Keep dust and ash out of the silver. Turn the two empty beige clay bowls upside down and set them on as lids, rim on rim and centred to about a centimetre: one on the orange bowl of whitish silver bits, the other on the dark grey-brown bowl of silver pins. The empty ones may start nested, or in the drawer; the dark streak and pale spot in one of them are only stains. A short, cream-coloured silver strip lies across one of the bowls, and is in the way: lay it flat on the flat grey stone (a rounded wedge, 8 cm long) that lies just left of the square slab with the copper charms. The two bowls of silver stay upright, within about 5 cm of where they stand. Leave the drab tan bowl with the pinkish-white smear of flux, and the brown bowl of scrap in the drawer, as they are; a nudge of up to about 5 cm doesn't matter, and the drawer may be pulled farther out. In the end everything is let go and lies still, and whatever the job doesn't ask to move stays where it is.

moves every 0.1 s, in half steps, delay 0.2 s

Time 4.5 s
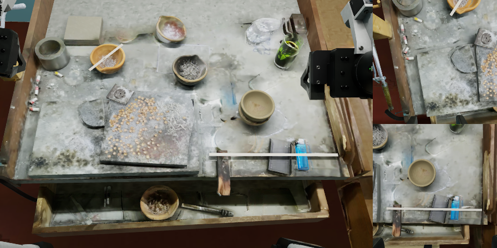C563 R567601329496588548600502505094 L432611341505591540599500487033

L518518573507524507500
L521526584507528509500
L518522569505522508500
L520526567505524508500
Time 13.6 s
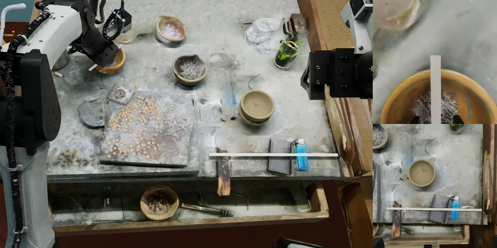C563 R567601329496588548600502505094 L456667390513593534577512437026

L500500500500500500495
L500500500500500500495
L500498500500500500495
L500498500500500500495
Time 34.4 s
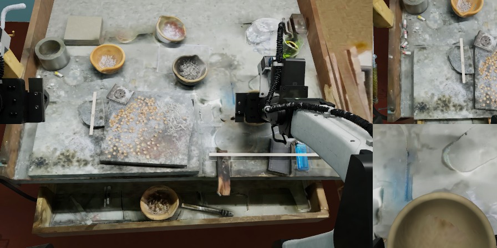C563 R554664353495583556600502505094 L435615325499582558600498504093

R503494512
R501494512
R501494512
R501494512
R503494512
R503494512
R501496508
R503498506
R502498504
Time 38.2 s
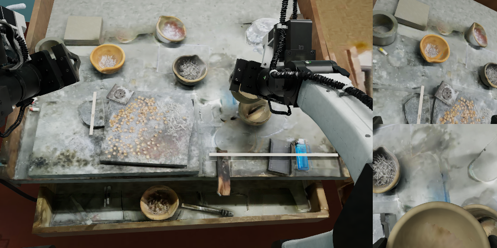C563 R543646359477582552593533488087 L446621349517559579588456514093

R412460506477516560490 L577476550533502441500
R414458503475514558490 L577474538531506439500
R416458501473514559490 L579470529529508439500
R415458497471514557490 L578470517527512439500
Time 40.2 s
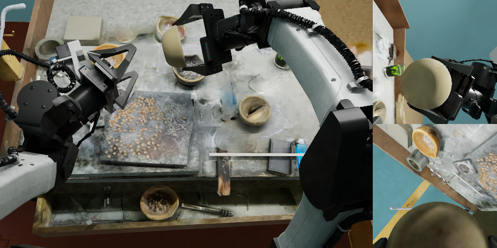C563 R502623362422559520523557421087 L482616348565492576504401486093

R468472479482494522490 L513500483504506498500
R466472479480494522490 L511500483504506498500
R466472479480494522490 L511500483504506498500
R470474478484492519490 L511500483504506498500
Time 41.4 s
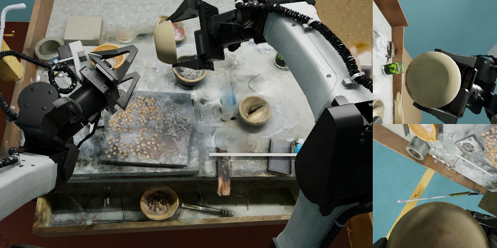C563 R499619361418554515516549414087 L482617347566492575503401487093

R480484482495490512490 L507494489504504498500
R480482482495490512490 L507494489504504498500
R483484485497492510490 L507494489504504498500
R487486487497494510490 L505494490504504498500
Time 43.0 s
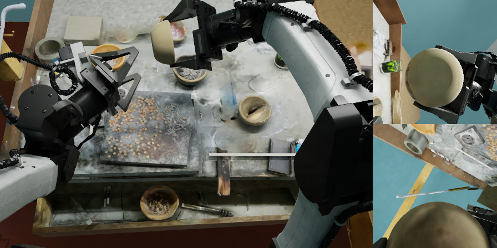C563 R497618360416552513517548414087 L483616346567491574502401486093

R491494493499496506490
R491494491499496506490
R493494493499496506490
R496496494
R496496494
R496496496
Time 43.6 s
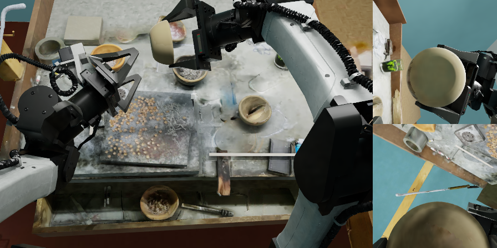C563 R497618360415551512517548414087 L483616346567491574502401485093

R496498496
R496498496
R496498496
R496498496
R496498496
R498498496
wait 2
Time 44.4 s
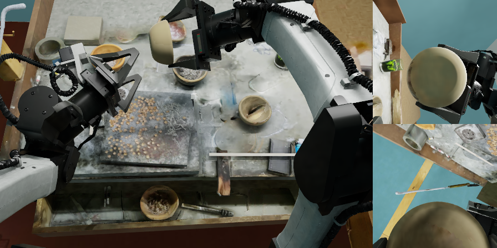C563 R496617359414550511517548414087 L483616346567490574502401485093

hold
hold
L509498507
L515496515
L533494531502498500500
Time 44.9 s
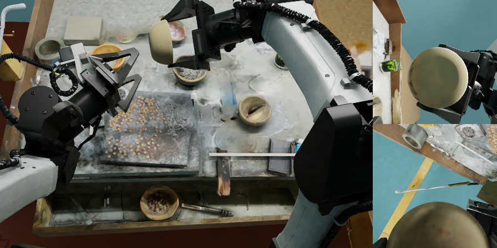C563 R496617359414550510517548414087 L484616346567490573502401485093

L538492549
L531490554502492500500
L521488554502488502500
L514488551502486502500
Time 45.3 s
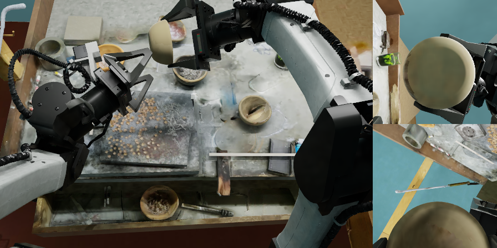C563 R496617359414550510517548414087 L491617348571491570501401486093

L514494551500488502500
L510504547498488504500
L506508544496488504500
L506510542496488504500
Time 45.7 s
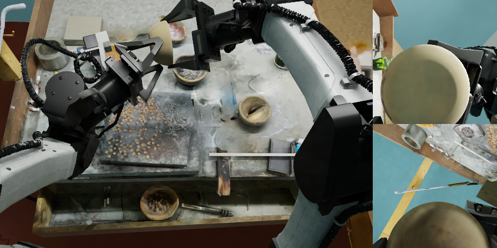C563 R496618359414550510517547414087 L494614351570488571500401484093

L508510542496490504500
L508512542496490504500
L503510538496490504500
L501508536498490504500
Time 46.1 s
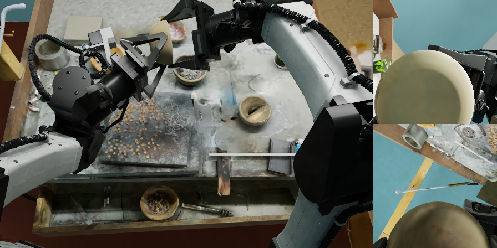C563 R496617359414550510517548414087 L496614353569489571500401484093

L503506536498490504500
L501506534498490504500
L499506530498492504500
L496504528500492504500
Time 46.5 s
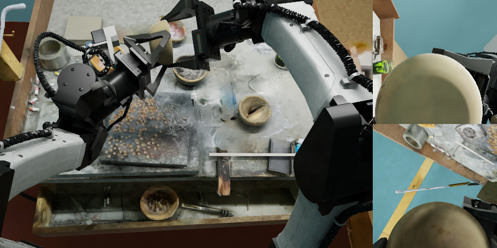C563 R496617359414550511517548414087 L497614355569489572500401485093

L496504528500492504500
L496504528500492504500
L496504526500492504500
L496504526500492504500
L496504522500492504500
L496504518500492504500
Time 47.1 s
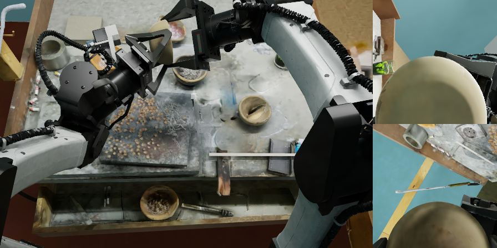C563 R496617359414550511517548414087 L498614356569490572500401485093

L496504518500492504500
L496504518500492504500
L498504518500494504500
L497504516500494504500
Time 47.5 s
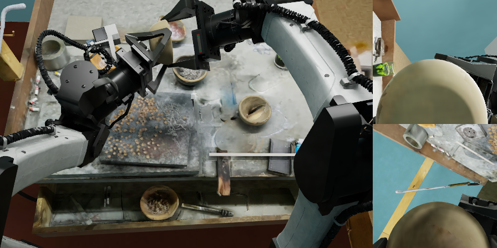C563 R496617359414550511517548414087 L497614356568489572501401485093

L497504516500494504500
L497504516500494504500
L497504516500494504500
L497504516500494504500
L497502514
L497504510
L498504504
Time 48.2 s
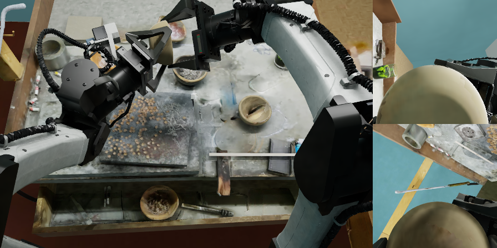C563 R496617359414550510517547414087 L497614358567490574502401484093

L498504504
L500504502
L500504502
L500504502
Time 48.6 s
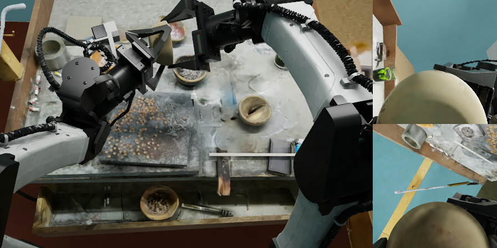C563 R496618359414550510517547414087 L497614358566490574503401484093

L500504502
L500504502498500500492
L500504502498500500492
L500502500498500500484
L500498500500500500484
L500498500500502500484
L500498500500502500492
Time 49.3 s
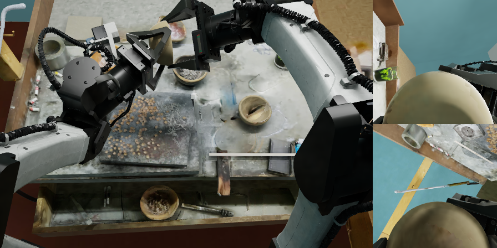C563 R496617359414550510517547414087 L497615358566491574503401485084

L500498500502502500492
R500500502502502498514 L500496500502502500492
R500500502502502498509
R500500502502502498507
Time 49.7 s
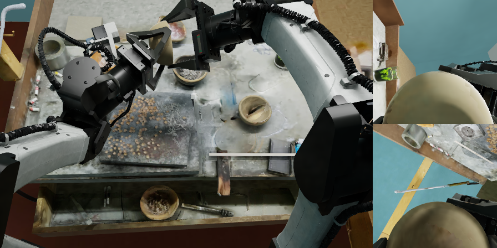C563 R496617359414550510517547414087 L497615358566491574503401485084

L500492498
L500488498
L500488498
R510492501 L500488498
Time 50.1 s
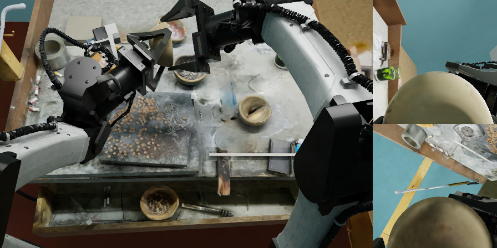C563 R496618359414550510517547413094 L497616359566493575504401487084

R522486500 L500488498
R546474496504500498500 L490488497
R568464492506498496500 L479488494
R576470493515498491500 L466494501504498506490
R567482488525494486500 L453502508503494512490
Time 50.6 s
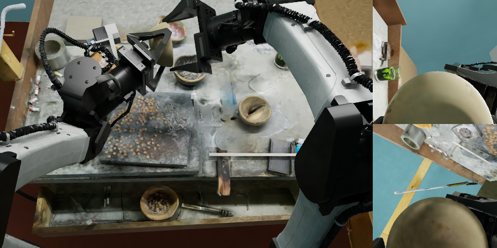C563 R500617359415551511517547413094 L497616359566493575504401487084

R551510484532488477500 L450516522502488524490
R547534486536488471500 L457524534501486534490
R549554490537488465500 L464526543500486544490
R554560499541488460500 L462528549500484548490
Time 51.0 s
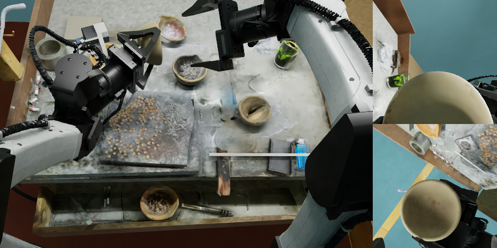C563 R508615358418555516523558422094 L490620362562500578514402489084

R555554509547488460500 L454544550496482552490
R555548513551486458500 L448560549491480555490
R559546513551486458500 L446570545487482557490
R559544513550484456500 L443568539487484559490
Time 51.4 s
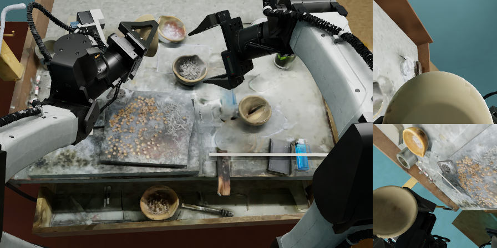C563 R514625355427565521538564433094 L486622370556512582537408489084

R563544513548484454500 L443562533487488559490
R563544513548484454500 L440560527487490559490
R565542512546482452500 L440558521485494559490
R567542512546482450500 L437558515483496558490
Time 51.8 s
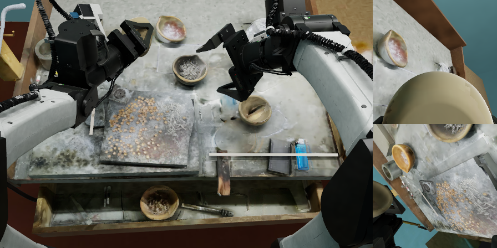C563 R521633354438573529555567450094 L480630376545531584561421496084

R567538512544482448500 L437556509481498558490
R569538510542480448500 L436556503479500558490
R571536510540480446500 L438554497477504556490
R573536508537480445500 L437552493477506556490
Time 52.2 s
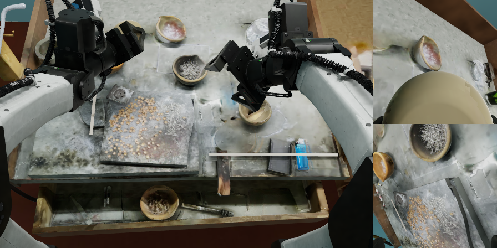C563 R529640352451579536572561467094 L473636379534547581580441501084

R575536504535480445500 L437550487475508554490
R575534504535480443500 L436548481473510555490
R576530501533480443500 L436546475470512553490
R574528502531482443500 L437542473470514551490
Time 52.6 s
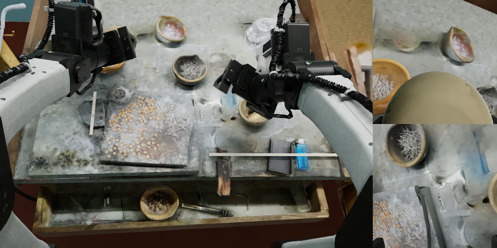C563 R537647349464583543587546483094 L466641379523562575593464501084

R561514509524486456500 L450536474475510538490
R557510511520488458500 L456532474477508532490
R553508511519490460500 L462528473478508526490
R551512504517490462500 L462522477480506524490
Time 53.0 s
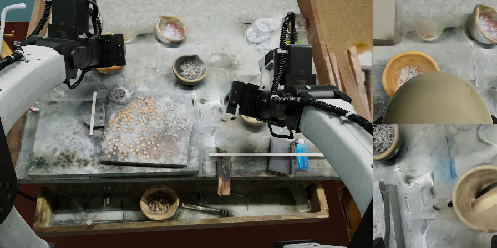C563 R544652346477584549595529495094 L460645377514573567599484497084

R546510502513492467500 L464518481484504519490
R543504506512494471500 L470518482485502515490
R539500509512496473500 L475516484487500511490
R539502507510496475500 L477516486489500509490
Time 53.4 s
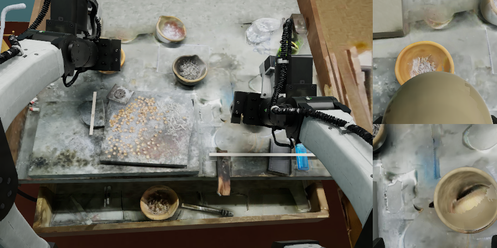C563 R549655344486584552599516502094 L457646375509578561600494493084

R537502505510498477500 L479512488491498509490
R535502507508498477500 L479510490493498507490
R531500507508498481500 L481508492492496505490
R529498510507500483500 L483508493494496503490
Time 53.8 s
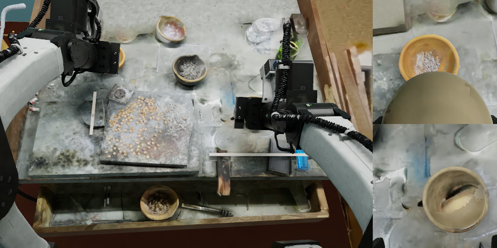C563 R551656343490584553599509504094 L456647374508580559600497491084

R525496510507500485500 L483508493494496503490
R523496510505502488500 L483510493494496501490
R521496510505502490500 L483510493494494501490
R521496508505502492500 L485508493494494501490
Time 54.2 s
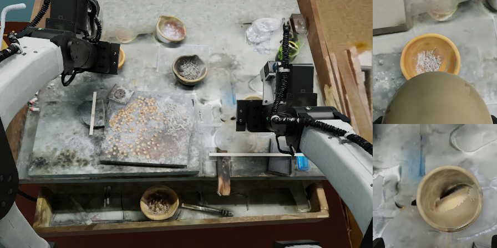C563 R552657343492584554600506506094 L456647374508580559600498490084

R519496508505502492500 L485508493494494501490
R519496508503502492500 L487508493494494501490
R519496510503502492500 L486508495496494500490
R519496510503502492500 L488508495496494500490
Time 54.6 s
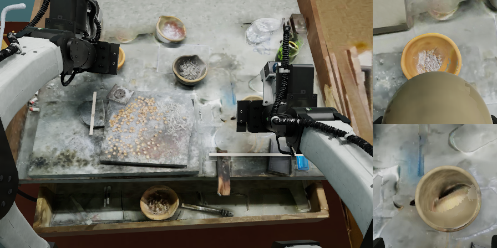C563 R552657343492584554600505506094 L456647374507580559600498491084

R519496510503504492500 L488508495496494500490
R519496510503504494500 L488508495496494500490
R519496510503504494500 L488508495496494500490
R517496511503504494500 L488508495496496500490
R517496511503502494500 L488508495496496500490
R517496511503502494500 L490508495496496500490
R517496511503502494500 L494508495
R517496511503502494500 L494508495
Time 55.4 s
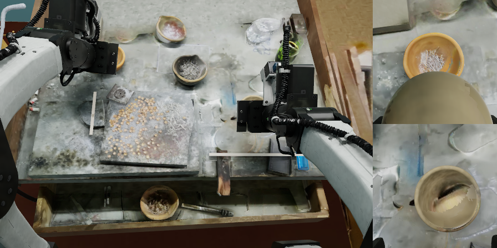C563 R552657343493584554600505506094 L455647374506581559600498492084

R517496511503502494500 L496506494
R515496511503502494500 L496506494
R509496509503502494500 L496506494
R504498506 L496506494
